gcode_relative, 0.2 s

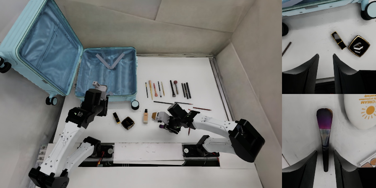R 134 -147 17, 10 40 -91, 96 -28 -1, 33. L 198 249 188, 65 -11 -75, -17 -98 0, 28. Camera -168 40 965, 51 0 -86, -1 -100 0

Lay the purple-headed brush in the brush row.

T1 G91 G1 X-0.4 Y0.6 Z-0.6 A0.1 B-0.1 C0.1 S0.0
T2 G91 G1 X0.0 Y0.0 Z0.0 A0.0 B0.0 C0.0 S28.5
